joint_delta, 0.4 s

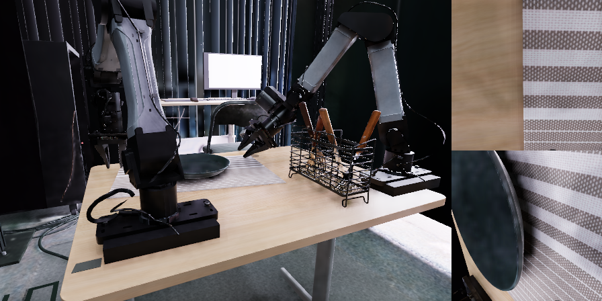R joints 36 105 49 4 -38 55, 266 11 58, 4 78 -62, -9 -61 -78, 28. L joints 12 108 72 -55 0 20, 326 382 44, -2 0 -100, -15 -99 0, 31. Camera -423 365 249, 89 -38 -24, -39 -92 0

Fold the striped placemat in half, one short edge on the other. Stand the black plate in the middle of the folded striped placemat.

R508509513514519518499 L500500500500500500501
